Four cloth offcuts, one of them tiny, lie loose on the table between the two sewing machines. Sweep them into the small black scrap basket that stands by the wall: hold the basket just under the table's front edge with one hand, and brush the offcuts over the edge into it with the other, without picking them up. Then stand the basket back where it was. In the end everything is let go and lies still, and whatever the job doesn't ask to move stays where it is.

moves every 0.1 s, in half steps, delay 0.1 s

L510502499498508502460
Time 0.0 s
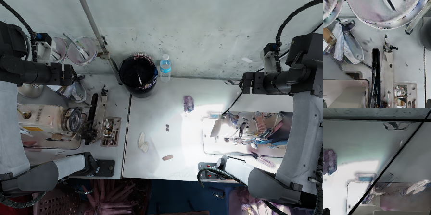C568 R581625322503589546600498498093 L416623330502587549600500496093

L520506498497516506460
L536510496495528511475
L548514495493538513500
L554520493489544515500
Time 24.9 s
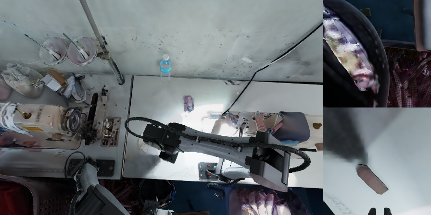C568 R512690271502599488538510592009 L490728215501599513484513402006

R483552508503498506500
R477534510505498510500
R477522512505498510500
R483520510505498508500
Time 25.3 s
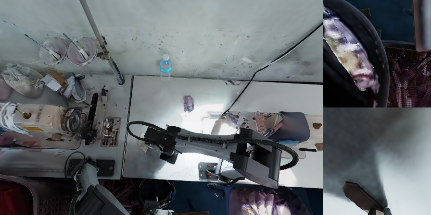C568 R512697271501599488538510592009 L490728215501599513484513402006

R487518507503498506500
R491520507
R485518495
R480518484
R472516465
R465514447
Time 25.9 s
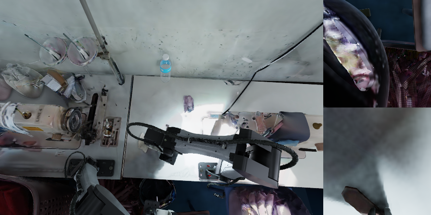C568 R511697270502600490538508592009 L490728215501599513484513402006

R459510432
R459508426
R458506424496506502500
R456506424496506502500
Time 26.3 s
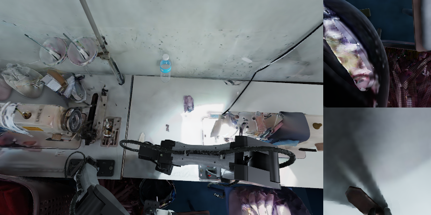C568 R506697259501600491534508594009 L490728215501599513484513402006

R459506432496508502500
R462504437496508502500
R464504441496508502500
R464508441496506502500
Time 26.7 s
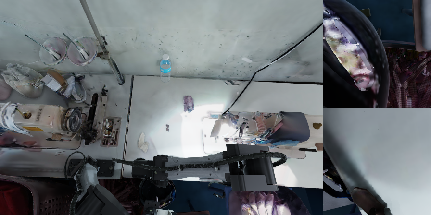C568 R502697249501600491535508593009 L490728215501599513484513402006

R464508441498506502500
R464512441498506504500
R473480467493504507500
R479444494487504509500
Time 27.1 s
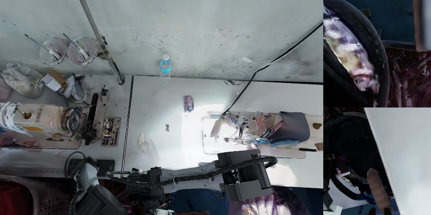C568 R499698239502599490535509593009 L490728215501599513484513402006

R471428535487496515500
R466428564492486519500
R473454553496480517500
R477472556499472512500
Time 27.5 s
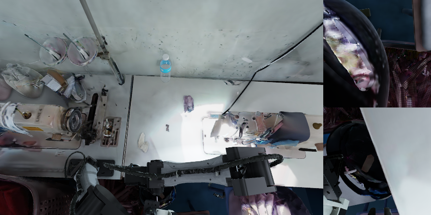C568 R496691247497599484536516592009 L490728215501599513484513402006

R476476563501466514500
R473480553501470514500
R470484563503468514500
R470488567503464514500
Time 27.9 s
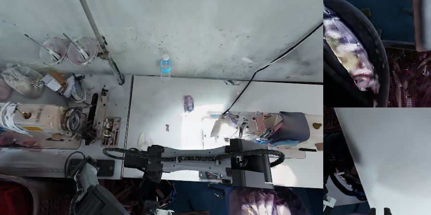C568 R494689255495599484526517595009 L490728215501599513484513402006

R473492557503468512500
R470488567503468514500
R471486571503464514500
R470488559503468512500
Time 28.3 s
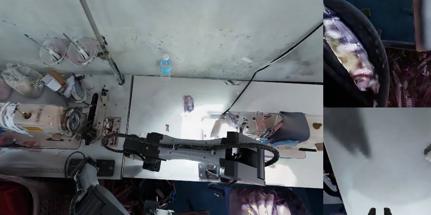C568 R491688265493598483513517598009 L490728215501599513484513402006

R470488567503466514500
R473488571503462512500
R474490563503466512500
R475490569503466512500
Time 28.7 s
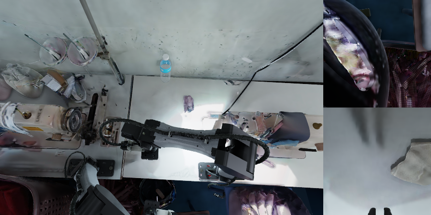C568 R488687276491598484500516599009 L490728215501599513484513402006

R478492562503468512500
R476492561501468512500
R480494546501474510500
R484496538501476508500
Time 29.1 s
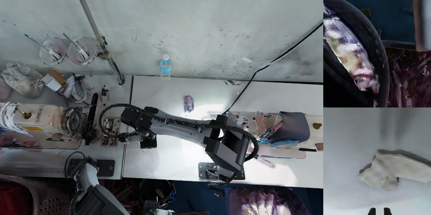C568 R486687285490598483488515598009 L490728215501599513484513402006

R485496530501478508500
R483496530501482508500
R485498530501484508500
R484500526501486508500
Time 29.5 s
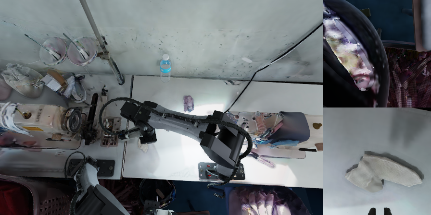C568 R485688289489598483481515597009 L490728215501599513484513402006

R484500524501488506500
R484500522501488506500
R484500524501490508500
R486500519501492506500
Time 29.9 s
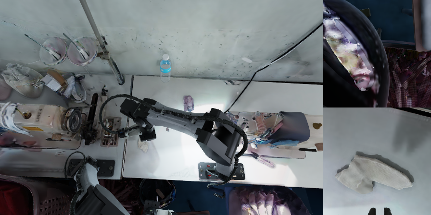C568 R484689291489598483477515596009 L490728215501599513484513402006

R487498515501492506500
R485500512501494506500
R487502509501496506500
R487504509501496506500
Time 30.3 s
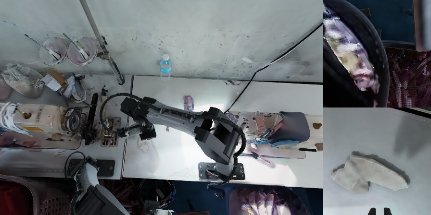C568 R484689292489598482475515596009 L490728215501599513484513402006

R500500500500500500500
R500500500
hold
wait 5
R485508515500500502518
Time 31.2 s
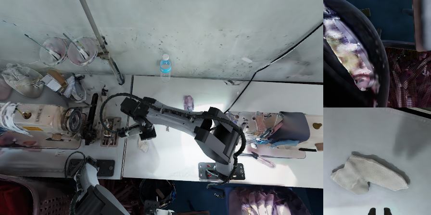C568 R484689292489598482475515596009 L490728215501599513484513402006

R471518527501500506518
R465532530501502506510
R465538528503500508500
R472528519503500508500
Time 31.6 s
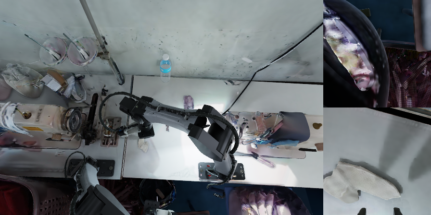C568 R482694294490598482477516596026 L490728215501599513484513402006

R475520512503498510500
R479514510503498510500
R483514508503498508500
R488518503
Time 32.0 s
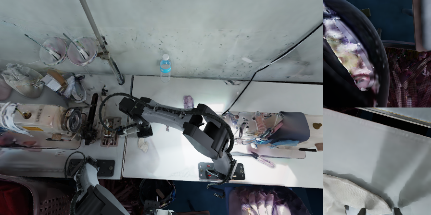C568 R479696296487598483476513596026 L490728215501599513484513402006

R494522501
R499522488
R500520476
R508520455
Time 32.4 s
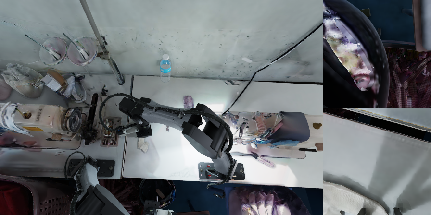C568 R479697296486598484476512596026 L490728215501599513484513402006

R510520437
R515520412
R520522400495500494500
R524524401495500494500
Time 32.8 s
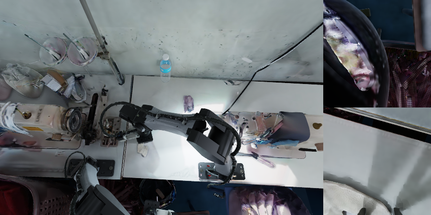C568 R479697286483597485475510596026 L490728215501599513484513402006

R527522411495502492500
R528520421495502492500
R531522425493504491500
R531496447489502489500
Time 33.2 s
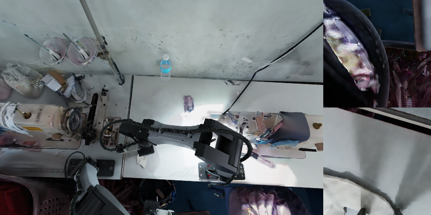C568 R480697276482597487475509596027 L490728215501599513484513402006

R529472467485502487500
R531448485485502487500
R526424497487502493500
R525410510498500502500
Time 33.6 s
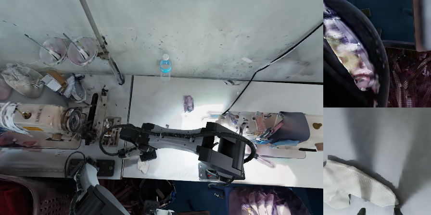C568 R485694272490597480476517596027 L490728215501599513484513402006

R536404515507500507500
R529426509507496507500
R517458506507496505500
R509488505506496501500
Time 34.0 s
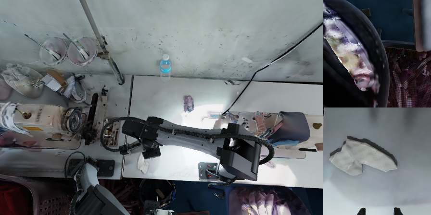C568 R488683273487597481477516596027 L490728215501599513484513402006

R501500506504496502500
R500500500500500500500
hold
hold
hold
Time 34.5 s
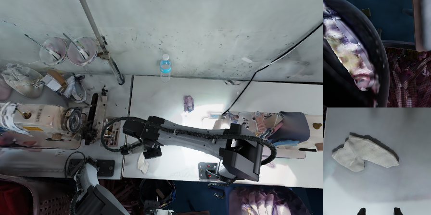C568 R489683273487597481477516596027 L490728215501599513484513402006

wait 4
R482512500500494502494
R464526500500488502494
R444540500500482502500
R430540501501478506500
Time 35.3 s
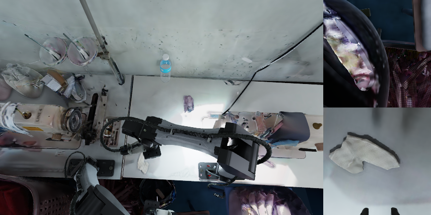C568 R488686273490597480476518596022 L490728215501599513484513402006

R433540497501478508500
R445542495501482510500
R463534494501486508500
R473526495501490508500
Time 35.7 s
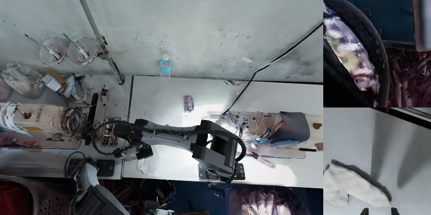C568 R480695273492597479469518593022 L490728215501599513484513402006

R480516496501494508500
R485516495501494508500
R491518495498494504500
R495522492
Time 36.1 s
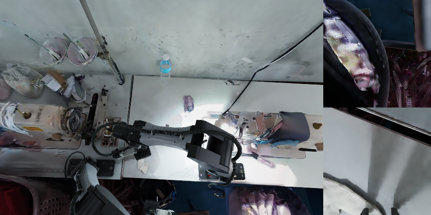C568 R478697273489597480467516593022 L490728215501599513484513402006

R500520480500494498500
R507522467499494494500
R515526446503494488500
R525526429504494483500
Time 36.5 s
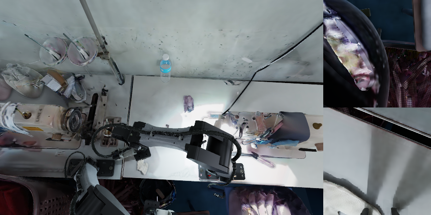C568 R477697271489597480466516593022 L490728215501599513484513402006

R538526416506494477500
R552524413509496471500
R559528422507500471500
R564528431507502471500
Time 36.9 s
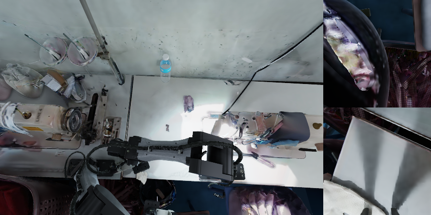C568 R477697258494598482462514591021 L490728215501599513484513402006

R568526439505502473500
R571524443505502473500
R571520441506502475500
R571520441504502476500
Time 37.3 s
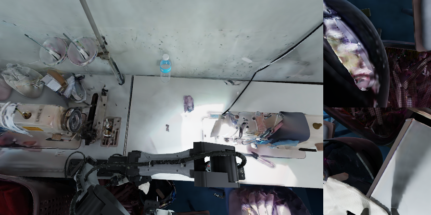C568 R481697249497599485462513592021 L490728215501599513484513402006

R572522439504502476500
R572520437502502476500
R562490458493502475500
R552464479488504475500
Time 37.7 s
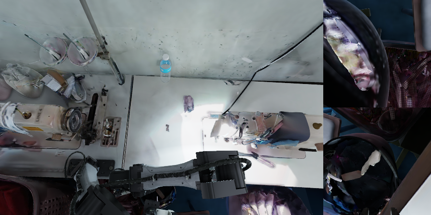C568 R488698240505599487461514591022 L490728215501599513484513402006

R528442523488510485500
R516434557491516493500
R521446574496518496500
R526456578498518500500
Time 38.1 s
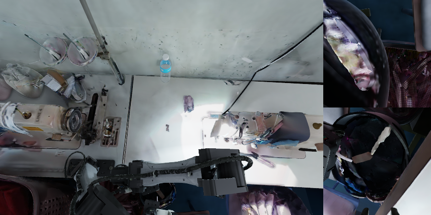C568 R492693247511598482472520594022 L490728215501599513484513402006

R522470562500512502500
R526478564500510502500
R531482569502510502500
R528486562504510502500
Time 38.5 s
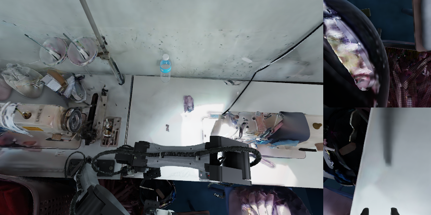C568 R494690258509598480482521596022 L490728215501599513484513402006

R529484568506510503500
R529482570506510503500
R526486562506508501500
R527484570508510501500
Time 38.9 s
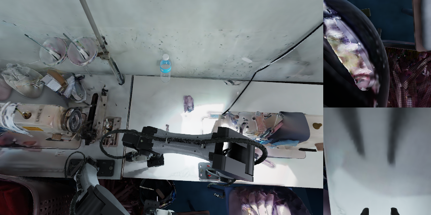C568 R498689269506598480492520598022 L490728215501599513484513402006

R529484573508510501500
R526486564508508501500
R527484570508510501500
R525480574508510501500
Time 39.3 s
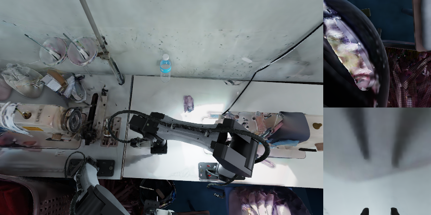C568 R501689279505598481501519598022 L490728215501599513484513402006

R521482566508508501500
R519480574510510503500
R519482574510510501500
R521484574508510501500
